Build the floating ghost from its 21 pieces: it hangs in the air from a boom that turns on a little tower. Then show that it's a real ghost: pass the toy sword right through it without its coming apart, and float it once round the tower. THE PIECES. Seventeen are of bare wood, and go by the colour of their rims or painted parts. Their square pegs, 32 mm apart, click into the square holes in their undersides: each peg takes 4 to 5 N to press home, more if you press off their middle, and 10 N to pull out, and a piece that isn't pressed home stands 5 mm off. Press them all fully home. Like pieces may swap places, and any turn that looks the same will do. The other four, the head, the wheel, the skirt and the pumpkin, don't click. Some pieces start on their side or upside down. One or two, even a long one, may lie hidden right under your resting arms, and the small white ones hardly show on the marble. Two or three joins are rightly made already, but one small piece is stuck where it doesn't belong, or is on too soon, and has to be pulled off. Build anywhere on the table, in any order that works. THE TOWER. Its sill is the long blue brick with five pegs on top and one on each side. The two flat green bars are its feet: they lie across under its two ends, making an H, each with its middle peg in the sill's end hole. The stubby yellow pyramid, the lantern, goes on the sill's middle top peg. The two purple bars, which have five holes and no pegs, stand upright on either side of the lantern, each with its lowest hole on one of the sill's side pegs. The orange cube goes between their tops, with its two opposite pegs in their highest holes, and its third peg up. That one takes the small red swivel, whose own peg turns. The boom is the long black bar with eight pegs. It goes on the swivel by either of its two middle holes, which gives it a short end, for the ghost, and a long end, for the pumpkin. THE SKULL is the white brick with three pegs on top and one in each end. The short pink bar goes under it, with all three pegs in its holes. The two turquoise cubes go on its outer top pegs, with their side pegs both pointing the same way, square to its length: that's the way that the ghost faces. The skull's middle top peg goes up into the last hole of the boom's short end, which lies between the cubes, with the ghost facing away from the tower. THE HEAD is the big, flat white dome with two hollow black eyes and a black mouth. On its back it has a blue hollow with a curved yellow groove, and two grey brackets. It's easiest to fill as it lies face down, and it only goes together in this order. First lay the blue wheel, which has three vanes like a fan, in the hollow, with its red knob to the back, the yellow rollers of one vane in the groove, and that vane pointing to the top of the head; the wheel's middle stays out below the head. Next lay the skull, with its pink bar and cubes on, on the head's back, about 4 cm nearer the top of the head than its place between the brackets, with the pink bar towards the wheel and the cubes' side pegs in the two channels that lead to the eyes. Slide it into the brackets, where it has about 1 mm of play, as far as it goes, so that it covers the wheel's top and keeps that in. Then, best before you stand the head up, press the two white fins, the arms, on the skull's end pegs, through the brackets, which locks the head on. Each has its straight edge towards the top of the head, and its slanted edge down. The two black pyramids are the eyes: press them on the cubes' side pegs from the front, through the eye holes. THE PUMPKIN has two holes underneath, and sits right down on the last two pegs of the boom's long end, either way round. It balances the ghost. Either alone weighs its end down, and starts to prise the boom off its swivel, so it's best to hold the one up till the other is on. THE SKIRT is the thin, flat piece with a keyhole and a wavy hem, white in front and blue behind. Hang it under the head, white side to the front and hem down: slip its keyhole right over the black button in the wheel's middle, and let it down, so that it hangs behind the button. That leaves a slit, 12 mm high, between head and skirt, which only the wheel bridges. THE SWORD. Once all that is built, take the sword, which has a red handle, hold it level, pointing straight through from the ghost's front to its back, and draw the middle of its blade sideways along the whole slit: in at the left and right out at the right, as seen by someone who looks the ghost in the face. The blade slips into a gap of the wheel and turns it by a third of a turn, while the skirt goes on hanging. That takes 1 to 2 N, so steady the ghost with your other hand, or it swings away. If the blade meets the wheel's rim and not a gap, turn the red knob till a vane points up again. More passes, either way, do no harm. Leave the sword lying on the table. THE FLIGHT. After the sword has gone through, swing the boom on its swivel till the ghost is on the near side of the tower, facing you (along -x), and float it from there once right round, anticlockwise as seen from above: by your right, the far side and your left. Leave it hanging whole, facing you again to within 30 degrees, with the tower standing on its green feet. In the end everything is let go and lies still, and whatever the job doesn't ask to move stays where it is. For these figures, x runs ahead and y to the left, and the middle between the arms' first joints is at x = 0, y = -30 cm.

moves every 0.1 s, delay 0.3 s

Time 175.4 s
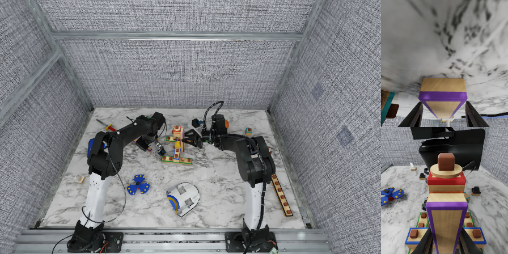C550 R491688387403521509509500600030 L437717395464591522448500415053

L500500500500500500470
L500500500500500500470
L500500500500500500470
hold
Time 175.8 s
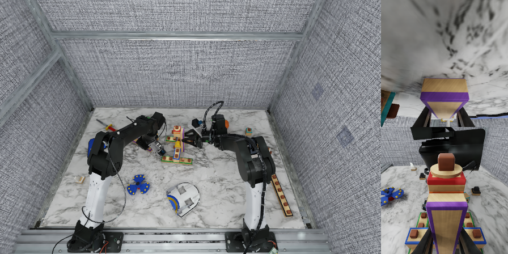C550 R491688387403521509509500600030 L438717395464591522448500415031

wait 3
L500494499
L500488499
L502470498500499497490
L504453498500497495490
L509435498501494488490
L511424497503491483490
L512424491502489479490
L514423487501488476490
